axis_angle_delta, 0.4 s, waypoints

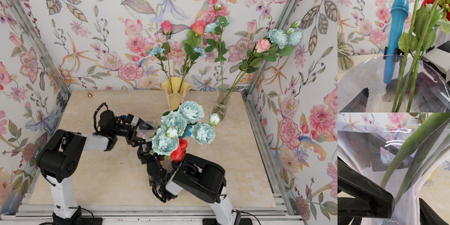R 320 20 127, 98 20 2, 20 -98 2, 74. L 326 19 178, -19 -98 0, -98 19 -1, 68. Camera -120 -63 879, 63 0 -78, 0 -100 0

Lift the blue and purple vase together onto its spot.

right position: -0.1 0.1 0.1; rotation: 0.87 -0.30 0.39 0.9; gripper: 9.3
left position: 0.1 0.0 -0.1; rotation: 0.24 0.96 0.17 0.5; gripper: 6.3
